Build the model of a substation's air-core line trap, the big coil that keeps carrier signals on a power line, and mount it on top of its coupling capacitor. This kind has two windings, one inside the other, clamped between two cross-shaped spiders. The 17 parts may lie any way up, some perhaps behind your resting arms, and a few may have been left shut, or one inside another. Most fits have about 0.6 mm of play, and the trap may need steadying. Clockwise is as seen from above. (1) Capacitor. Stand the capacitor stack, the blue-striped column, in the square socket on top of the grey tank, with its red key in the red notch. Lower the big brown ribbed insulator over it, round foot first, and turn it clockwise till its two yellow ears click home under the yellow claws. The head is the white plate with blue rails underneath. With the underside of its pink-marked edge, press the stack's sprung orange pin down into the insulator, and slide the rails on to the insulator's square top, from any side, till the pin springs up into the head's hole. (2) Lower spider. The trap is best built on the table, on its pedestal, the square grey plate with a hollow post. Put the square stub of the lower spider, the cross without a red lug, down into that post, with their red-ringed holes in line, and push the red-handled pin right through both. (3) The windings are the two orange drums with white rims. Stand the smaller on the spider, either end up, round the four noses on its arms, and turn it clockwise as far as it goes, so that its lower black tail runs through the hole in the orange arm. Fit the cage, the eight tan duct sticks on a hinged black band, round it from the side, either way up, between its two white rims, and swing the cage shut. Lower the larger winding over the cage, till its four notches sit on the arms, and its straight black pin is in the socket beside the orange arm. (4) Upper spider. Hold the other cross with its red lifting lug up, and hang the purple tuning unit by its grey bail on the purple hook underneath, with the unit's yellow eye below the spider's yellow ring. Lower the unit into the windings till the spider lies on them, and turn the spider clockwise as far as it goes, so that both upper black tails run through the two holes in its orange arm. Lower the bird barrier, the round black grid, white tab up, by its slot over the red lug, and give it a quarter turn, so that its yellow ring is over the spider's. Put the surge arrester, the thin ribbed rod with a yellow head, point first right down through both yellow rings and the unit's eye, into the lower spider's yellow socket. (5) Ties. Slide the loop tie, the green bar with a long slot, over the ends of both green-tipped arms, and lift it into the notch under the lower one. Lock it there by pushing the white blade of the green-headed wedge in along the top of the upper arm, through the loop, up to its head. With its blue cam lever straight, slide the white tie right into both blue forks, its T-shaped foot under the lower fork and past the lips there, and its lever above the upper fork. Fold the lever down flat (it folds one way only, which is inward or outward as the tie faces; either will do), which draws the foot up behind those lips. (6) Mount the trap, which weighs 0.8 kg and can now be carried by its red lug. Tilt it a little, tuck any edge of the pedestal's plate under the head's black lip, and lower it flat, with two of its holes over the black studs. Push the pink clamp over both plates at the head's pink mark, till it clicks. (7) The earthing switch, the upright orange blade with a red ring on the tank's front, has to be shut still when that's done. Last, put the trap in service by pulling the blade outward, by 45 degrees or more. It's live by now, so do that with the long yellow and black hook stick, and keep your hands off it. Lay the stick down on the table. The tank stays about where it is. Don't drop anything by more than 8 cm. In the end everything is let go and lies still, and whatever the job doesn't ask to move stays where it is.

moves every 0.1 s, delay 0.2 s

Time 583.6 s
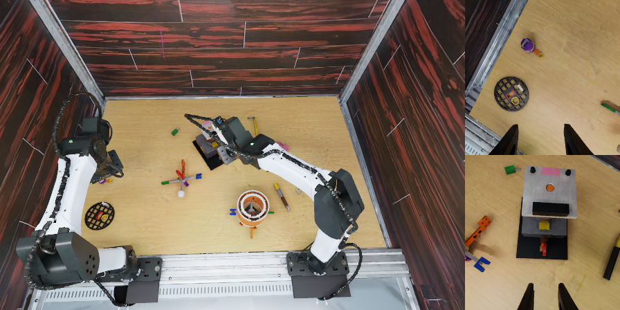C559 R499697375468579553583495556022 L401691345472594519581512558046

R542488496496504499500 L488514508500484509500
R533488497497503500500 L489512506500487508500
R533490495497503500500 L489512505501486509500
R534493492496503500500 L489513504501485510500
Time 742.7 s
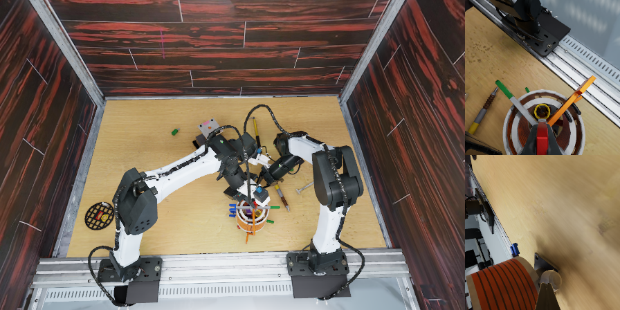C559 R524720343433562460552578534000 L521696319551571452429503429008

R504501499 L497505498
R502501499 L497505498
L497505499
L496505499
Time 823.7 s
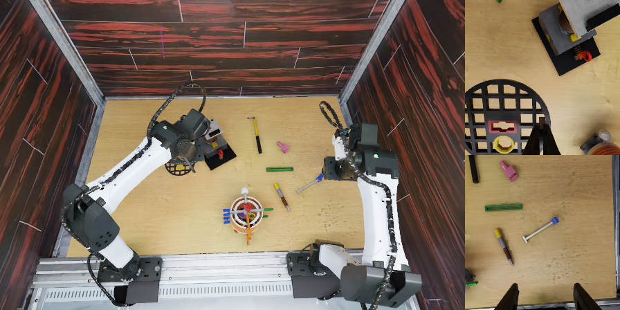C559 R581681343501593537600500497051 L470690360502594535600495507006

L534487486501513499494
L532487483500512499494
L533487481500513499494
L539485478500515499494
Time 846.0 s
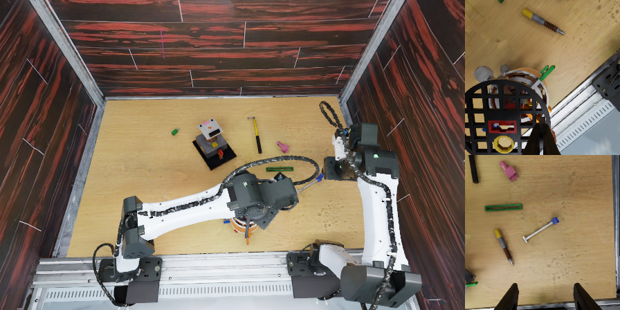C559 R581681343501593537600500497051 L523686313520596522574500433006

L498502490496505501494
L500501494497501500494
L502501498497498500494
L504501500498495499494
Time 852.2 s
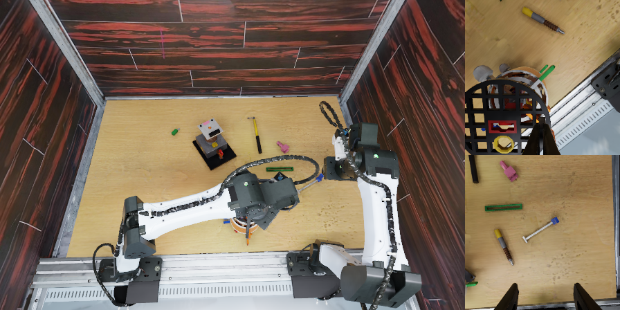C559 R581681343501593537600500497051 L524686312520596521575499434006

L499501503502498501494
L503501497501503499494
L504501496501505499494
L501501500501501500494
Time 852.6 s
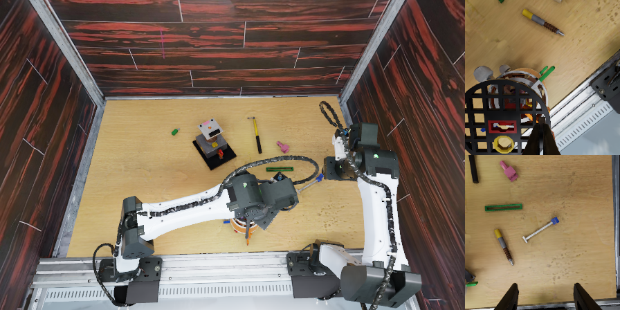C559 R581681343501593537600500497051 L524686313520595522575499434006

L498501504501497501494
L497502506501494502494
L495502508502493502494
L498501504501496501494
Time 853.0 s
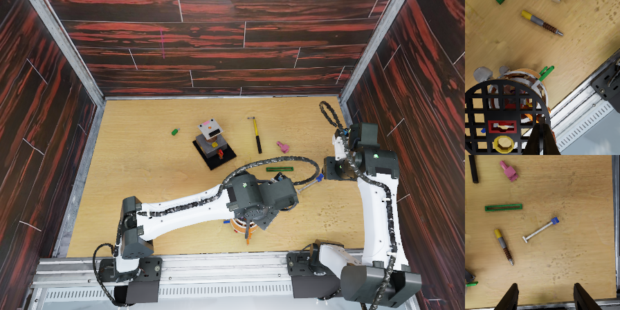C559 R581681343501593537600500497051 L524686312521595522575499433006

L500501501501499501494
L501501499501501501494
hold
hold
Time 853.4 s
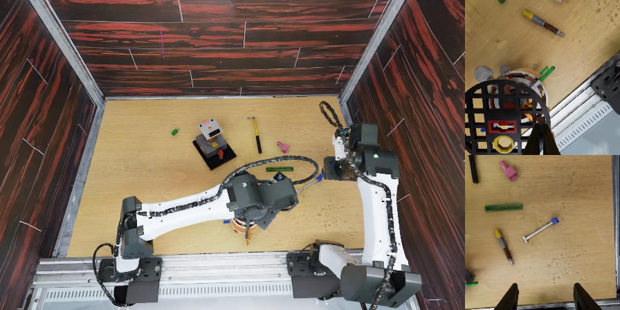C559 R581681343501593537600500497051 L524686313520595522576499435006

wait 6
L495503500500502503494
L490505500498503505494
L496504497498500504494
L502503494497495502494
L497504496497498503494
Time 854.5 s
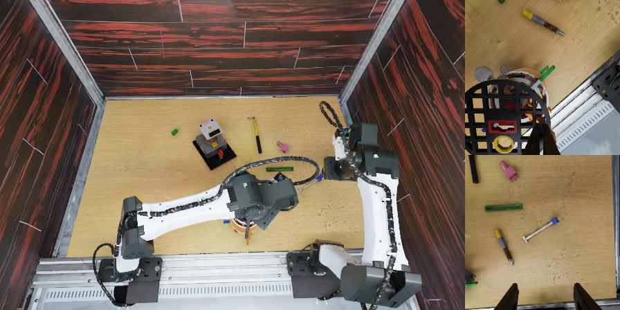C559 R581681343501593537600500497051 L523686313520595522575500433006

L489504499498501503494
L488504500498503503494
L492504497498500502494
L496504495497498501494
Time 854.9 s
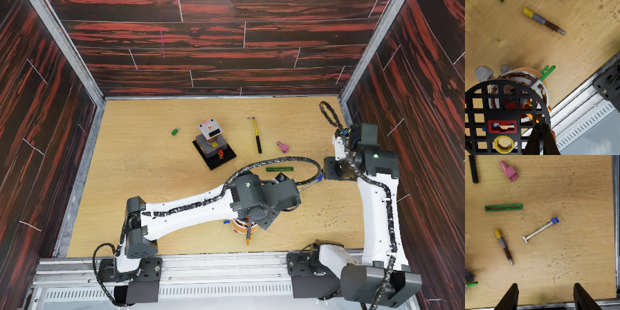C559 R581681343501593537600500497051 L524686312518596522575501433006

L499503493497496501494
L501503494497494500494
L498503496497496501494
L494503498497498502494
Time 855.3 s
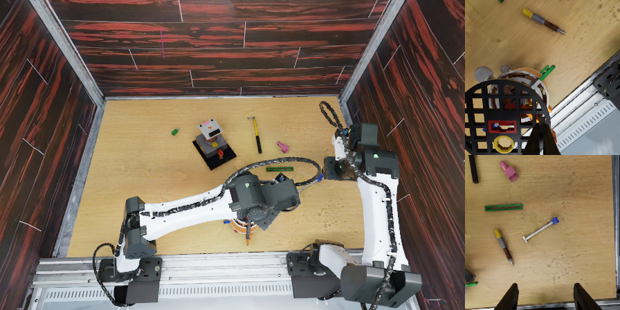C559 R581681343501593537600500497051 L524686312518596522575501433006

L493504498497500502494
L493503498497500502494
L494504497497500502494
L494504497497500502494
L494504496497500502494
L494504497497500502494
L494504497497500502494
L494504497497500502494
L494504496497500502494
L494504496497500502494
L494503497497499502494
L495503501499501501494
L497502506500502501494
L494503501500498502494
L492503496498494502494
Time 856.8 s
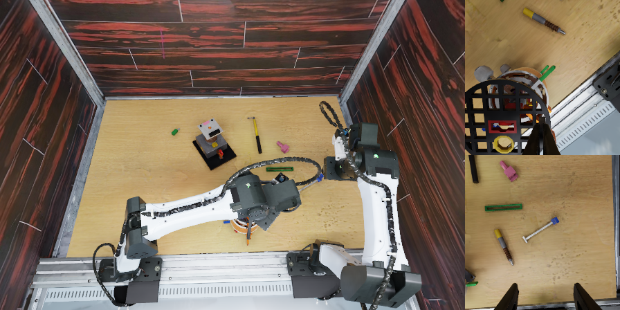C559 R581681343501593537600500497051 L524686312518596522575502434006

L493503500499497502494
L494502506500501501494
L494502507
L493503502499500502494
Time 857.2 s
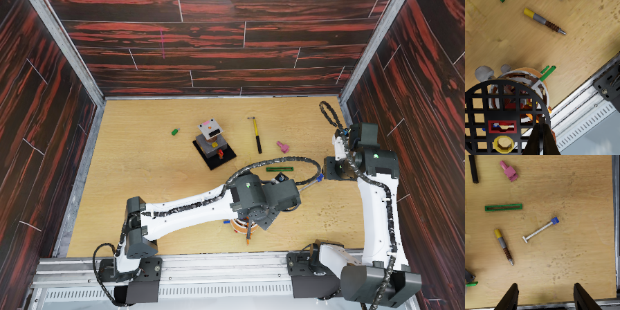C559 R581681343501593537600500497051 L524686313518596523575502434006

L492503499499496502494
L491503496498493502494
L491504496498493503494
L491503500499496502494
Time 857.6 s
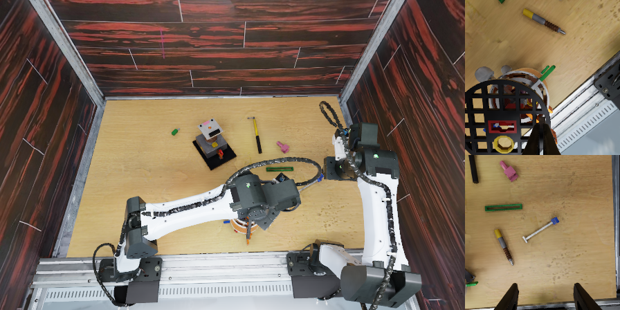C559 R581681343501593537600500497051 L524686313518596523574502433006

L492503503499499502494
L492503503
L492503501
L492503501
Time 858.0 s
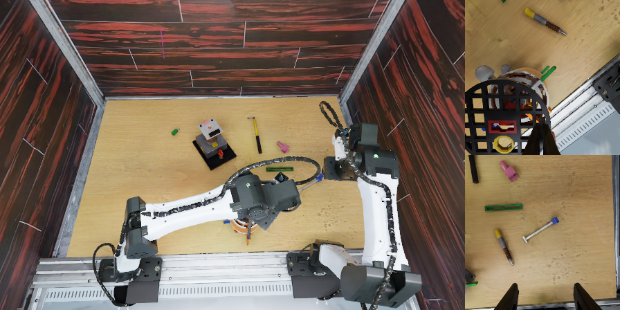C559 R581681343501593537600500497051 L524686313518596523576501435006

L492503501
L492503501
L492503501
L492503501
L492503501
L493502503499501502494
L494502504498503501494
L494502499497499502494
L494503493497494502494
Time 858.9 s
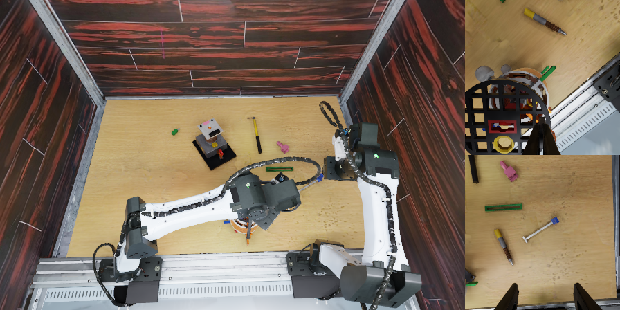C559 R581681343501593537600500497051 L524686313518596523575502434006

L493502499498497502494
L491502505499500502494
L491503507499502502494
L492503501499500502494
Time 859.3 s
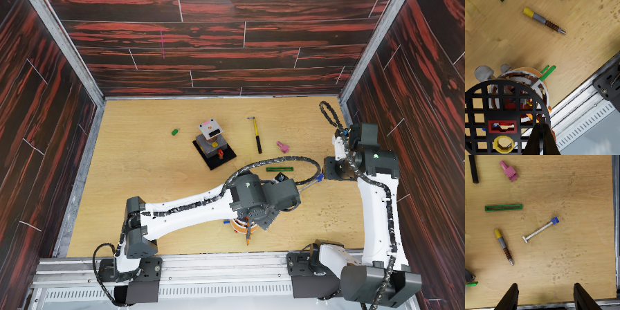C559 R581681343501593537600500497051 L524686312518596522575501434006

L492503498498497502494
L493503494497494502494
L493503493497494502494
L492503497498495502494
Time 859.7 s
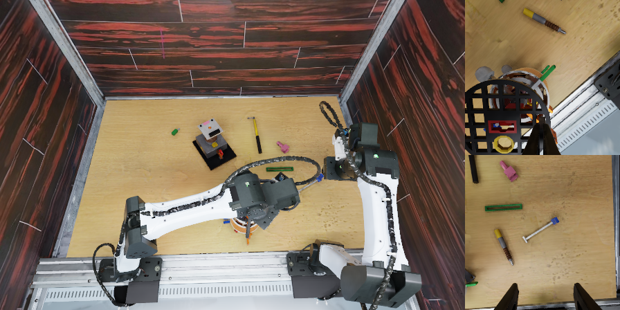C559 R581681343501593537600500497051 L523686313518596522574501433006

L491503502498498503494
L491503503499499503494
L491503501499499503494
L492503501498499503494
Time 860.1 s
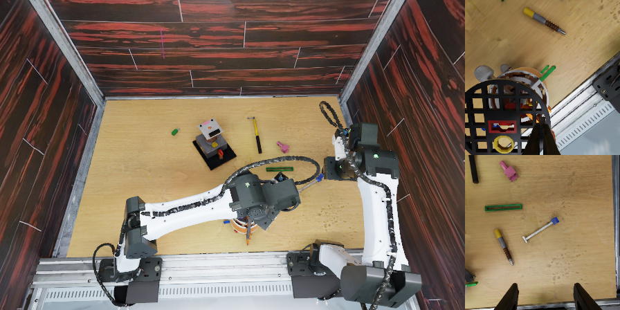C559 R581681343501593537600500497051 L524686313518596522576501435006

L492503501498499503494
L492503501498499503494
L492503501498499503494
L492503501498499503494
L492503500499499503494
L492503500499499503494
L492503500498499503494
L492503496498502502494
L491503493497504501494
L499502495498500500494
L508501498498495498494
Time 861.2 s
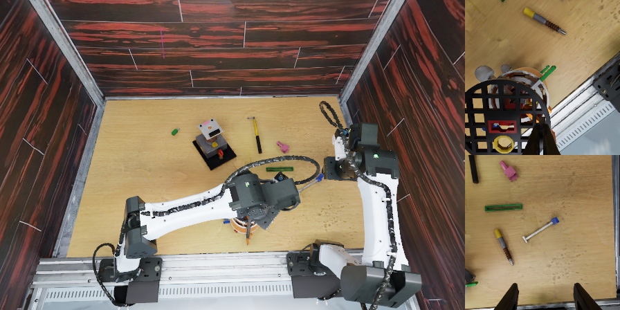C559 R581681343501593537600500497051 L523686313518596522575501434006

L501502495498499500494
L493503493498502502494
L489500493498504501494
L497493497500501498494
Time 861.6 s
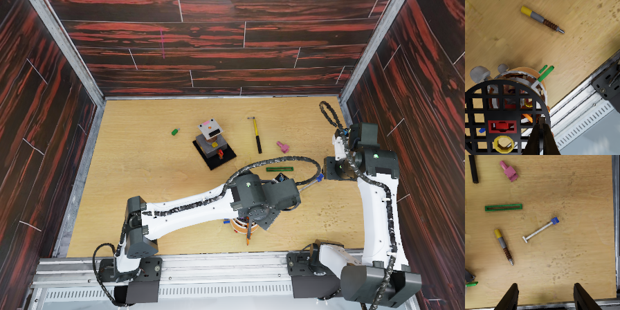C559 R581681343501593537600500497051 L524688312517596520575500434006

L503486500501498495494
L507483502502496494494
L510482503502495494494
L510484503502494494494
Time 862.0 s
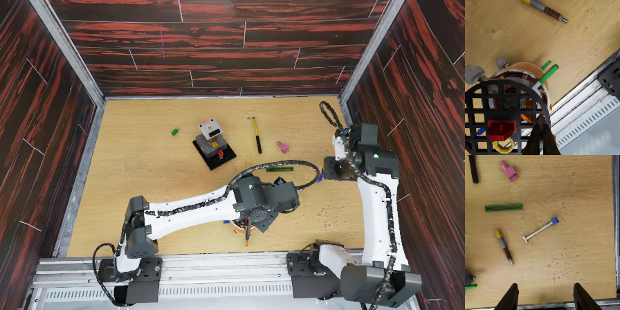C559 R581681343501593537600500497051 L523691311515597518574501433006

L504488501502497496494
L499490499501499497494
L498491499501501497494
L498491499501501497494
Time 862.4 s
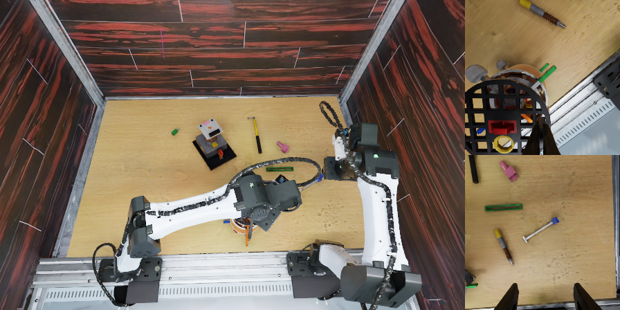C559 R581681343501593537600500497051 L524689311516597518576500435006

L498491499502500496494
L499489499502500496494
L500487499502500495494
L500484499502500495494
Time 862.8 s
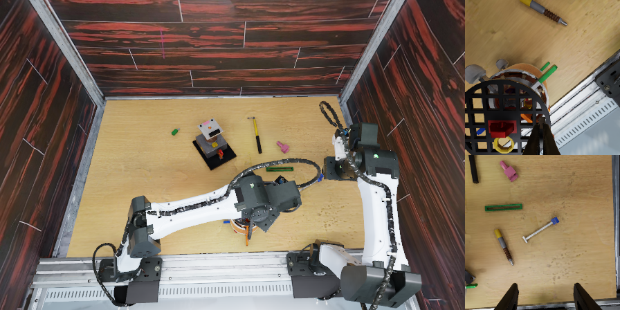C559 R581681343501593537600500497051 L523691311514597518575501434006

L500484499502500495494
L500483499502500495494
L500484499502500495494
L500483499502500495494
L500484499502500495494
L500484499502500495494
L500484499502500495494
L500484499502500495494
L500483499502500495494
L500484499502500495494
L500485499502500495494
L500488500501500496494
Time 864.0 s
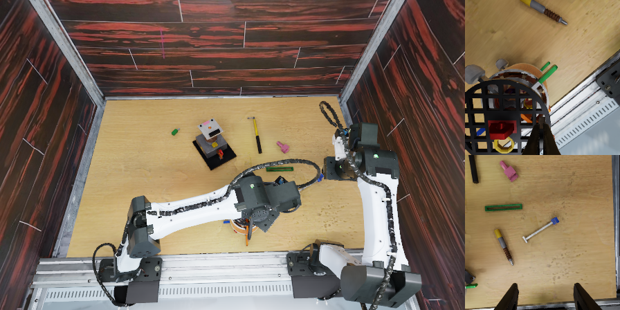C559 R581681343501593537600500497051 L523690311515597518575501434006

L500490500501500497494
L500491500501500497494
L500491500501500497494
L500491500501500497494
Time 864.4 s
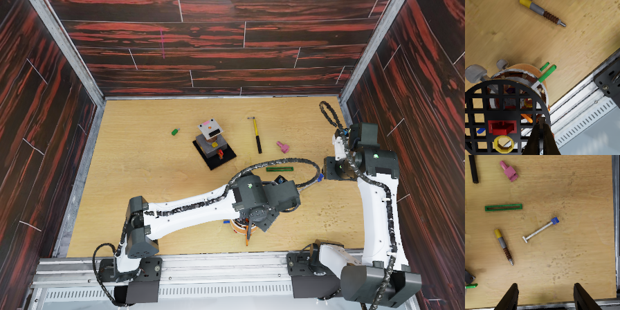C559 R581681343501593537600500497051 L523689311516597518575500434006

L500491500501500497494
L500491499501500497494
L500491500501500497494
L501494500
L501497500
L501498500
L501498500
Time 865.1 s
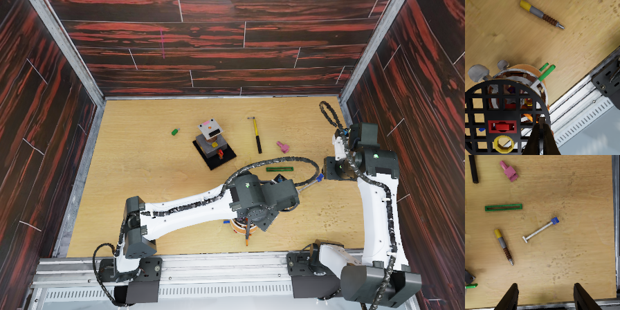C559 R581681343501593537600500497051 L523688311518597519575499434006

L501502500
L501507500502499499494
L501511501
L501514501502500498494
L502514502503500498494
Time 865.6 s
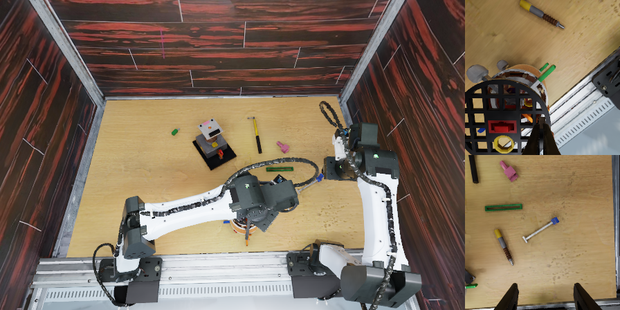C559 R581681343501593537600500497051 L523689311518597519575499434006

L502514502503499498494
L502512502503499498494
L502512502503499498494
L501509502
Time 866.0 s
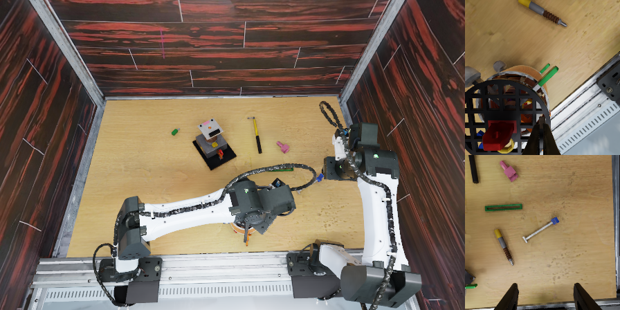C559 R581681343501593537600500497051 L523694311519596520575499434006

L501508502
L501507502
L500506501
L500505501
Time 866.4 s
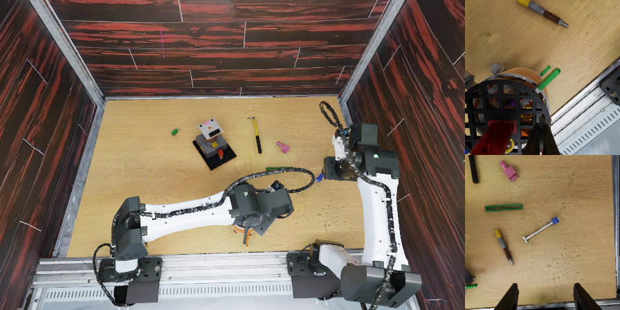C559 R581681343501593537600500497051 L523697311520596521575499434006

L499504501
L499504500
L498506499501499501494
L498506499
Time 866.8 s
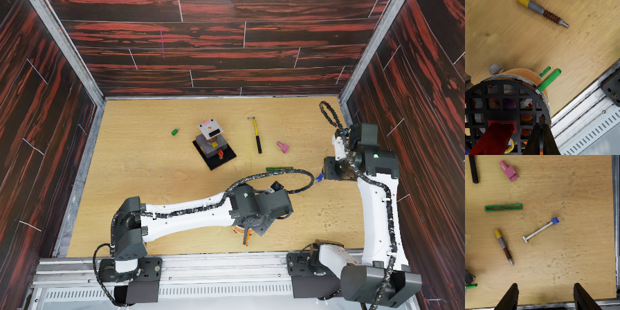C559 R581681343501593537600500497051 L523698311520595522575499434006

L498505499
L499505499
L498505500
L498505500
